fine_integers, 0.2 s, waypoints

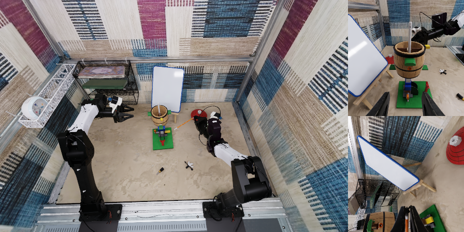R 443 -200 191, 90 36 -24, -11 -34 -93, 4. L 446 167 250, 8 -99 -15, -100 -8 -2, 45. Camera -107 -65 902, 62 -1 -78, -2 -100 -1
44339,-19971,19132,-17384,8597,-10180,366,44564,16674,25042,13711,-12899,12001,4499

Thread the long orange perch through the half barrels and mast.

45725,-20602,20932,-13207,11031,-11411,0,44515,16585,24985,13750,-12875,11954,4584
